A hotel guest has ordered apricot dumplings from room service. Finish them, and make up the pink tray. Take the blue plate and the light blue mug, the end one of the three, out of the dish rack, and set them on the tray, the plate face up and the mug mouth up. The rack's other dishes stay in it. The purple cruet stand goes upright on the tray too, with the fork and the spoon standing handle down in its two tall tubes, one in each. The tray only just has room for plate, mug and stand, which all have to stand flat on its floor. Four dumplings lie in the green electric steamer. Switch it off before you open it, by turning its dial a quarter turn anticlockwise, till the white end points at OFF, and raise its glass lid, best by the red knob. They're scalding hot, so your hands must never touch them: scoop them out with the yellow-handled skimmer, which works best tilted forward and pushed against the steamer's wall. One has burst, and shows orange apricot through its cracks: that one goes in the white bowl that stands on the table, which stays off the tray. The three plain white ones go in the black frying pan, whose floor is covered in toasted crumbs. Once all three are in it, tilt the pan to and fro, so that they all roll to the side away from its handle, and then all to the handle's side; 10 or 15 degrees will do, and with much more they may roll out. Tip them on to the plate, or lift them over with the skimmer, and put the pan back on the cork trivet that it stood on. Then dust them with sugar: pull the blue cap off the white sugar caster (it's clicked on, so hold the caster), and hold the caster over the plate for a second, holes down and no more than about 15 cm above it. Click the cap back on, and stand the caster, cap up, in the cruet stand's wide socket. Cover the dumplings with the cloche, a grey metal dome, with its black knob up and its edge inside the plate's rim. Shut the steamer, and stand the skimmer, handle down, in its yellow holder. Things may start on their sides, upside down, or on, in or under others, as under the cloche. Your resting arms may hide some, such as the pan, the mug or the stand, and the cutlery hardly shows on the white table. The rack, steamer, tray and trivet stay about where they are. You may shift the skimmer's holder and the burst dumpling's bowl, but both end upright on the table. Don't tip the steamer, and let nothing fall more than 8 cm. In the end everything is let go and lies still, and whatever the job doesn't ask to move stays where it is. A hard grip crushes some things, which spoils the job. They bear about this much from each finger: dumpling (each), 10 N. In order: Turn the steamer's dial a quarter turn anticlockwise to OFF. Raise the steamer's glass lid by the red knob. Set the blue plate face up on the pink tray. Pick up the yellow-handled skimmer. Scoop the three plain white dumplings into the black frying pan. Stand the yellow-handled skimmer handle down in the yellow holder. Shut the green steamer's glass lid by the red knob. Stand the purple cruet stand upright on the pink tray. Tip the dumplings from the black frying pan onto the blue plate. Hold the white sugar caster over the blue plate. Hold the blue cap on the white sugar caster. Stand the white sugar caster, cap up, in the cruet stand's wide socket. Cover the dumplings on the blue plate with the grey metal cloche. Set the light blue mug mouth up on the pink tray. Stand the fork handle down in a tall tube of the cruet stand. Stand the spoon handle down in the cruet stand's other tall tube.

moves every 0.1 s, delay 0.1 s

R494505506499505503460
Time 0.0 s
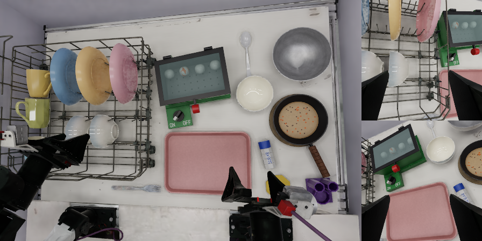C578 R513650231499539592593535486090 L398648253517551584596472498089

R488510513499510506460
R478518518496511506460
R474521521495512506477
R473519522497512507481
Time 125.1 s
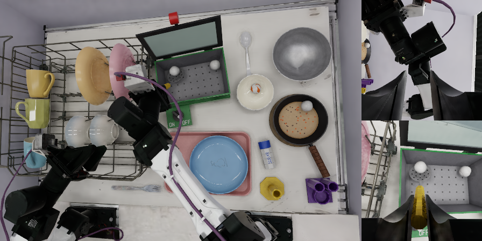C578 R451677290497554584598483514016 L422638245561499579488401507033

R496485501515499512490
R499487495518499513490
R500488491519499514490
R501488490520499513490
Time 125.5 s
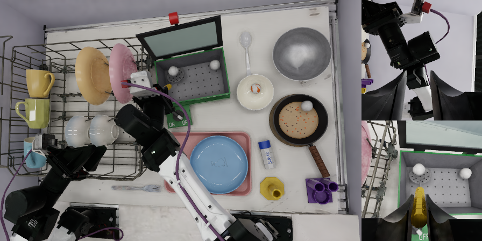C578 R453678287494544589598488513016 L422638245561499579488401507033

R501487489520500513490
R501486489520500513490
R503490488518500511490
R504494486517500510490
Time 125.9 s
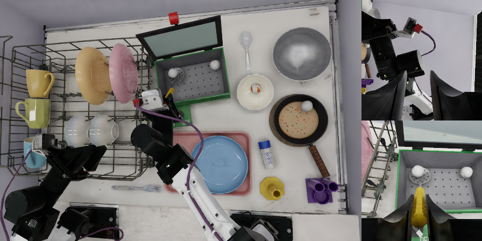C578 R456681283491531595599493512016 L422638245561499579488401507033

R506497484512499506490
R508500482508499503490
R508483482506499501490
R508468481505499500490
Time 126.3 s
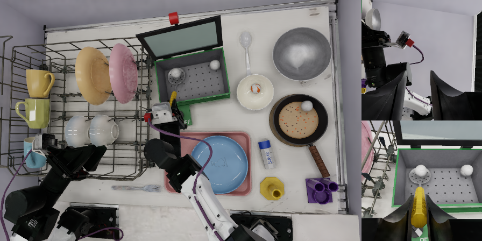C578 R458683279490522597599497511016 L422638245561499579488401507033

R506452482506499502490
R504440484507499504490
R502444486507499505490
R500452488506499505490
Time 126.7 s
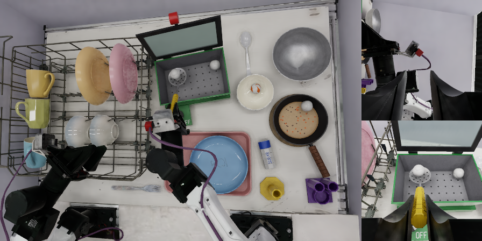C578 R461672274490518598599497511016 L422638245561499579488401507033

R497465492505499504490
R495472495504499503490
R495475497504499503490
R495475498504499504490
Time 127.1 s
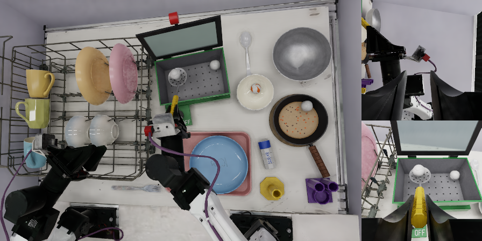C578 R462670273490518598599496511016 L422638245561499579488401507033

R494473498505498505490
R494473498505498505490
R494474498505499505490
R495481499503499504490
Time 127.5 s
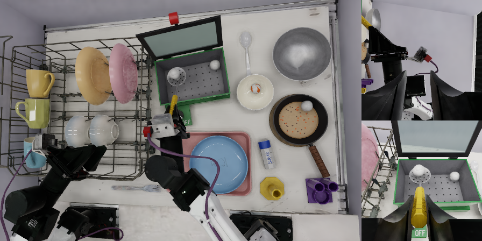C578 R461666273489515598599499512016 L422638245561499579488401507033

R497491500
hold
R501505500
R501505500
